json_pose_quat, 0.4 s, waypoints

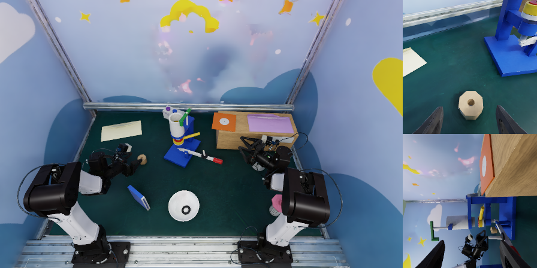R 388 -245 182, 71 70 -4, -4 -2 -100, 66. L 383 249 72, 77 -51 -38, -56 -83 -1, 63. Camera -131 -47 880, 63 -2 -77, -1 -100 2
{"right": {"position": [0.388, -0.245, 0.182], "rotation": [0.640, -0.663, 0.285, -0.264], "gripper": 0.066}, "left": {"position": [0.383, 0.249, 0.072], "rotation": [0.158, 0.792, -0.246, 0.536], "gripper": 0.063}}

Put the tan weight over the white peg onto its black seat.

{"right": {"position": [0.388, -0.245, 0.183], "rotation": [0.640, -0.663, 0.285, -0.263], "gripper": 0.067}, "left": {"position": [0.382, 0.249, 0.048], "rotation": [0.169, 0.795, -0.249, 0.527]}}
